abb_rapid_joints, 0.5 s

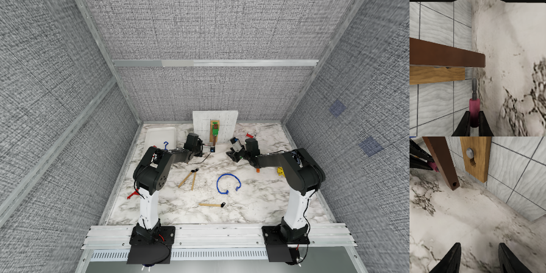R joints 16 116 55 23 -24 -17, 448 -99 38, 58 60 -56, 72 -70 -1, 45. L joints -23 120 68 13 10 74, 482 71 48, 64 -46 -62, -70 0 -72, 11. Camera -57 67 796, 64 0 -77, 0 -100 0
T_ROB_R: MoveAbsJ [16.3,116.4,55.2,23.4,-24.4,-16.9], vmax, fine, tool0;
T_ROB_R: g_MoveTo 44.7;
T_ROB_L: MoveAbsJ [-22.7,119.9,67.6,12.8,10.2,74.3], vmax, fine, tool0;
T_ROB_L: g_MoveTo 11.0;

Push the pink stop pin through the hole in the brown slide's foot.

T_ROB_R: g_MoveTo 44.9;
T_ROB_L: MoveAbsJ [-23.3,120.2,67.6,13.6,10.7,73.5], vmax, fine, tool0;
T_ROB_L: g_MoveTo 0.0;
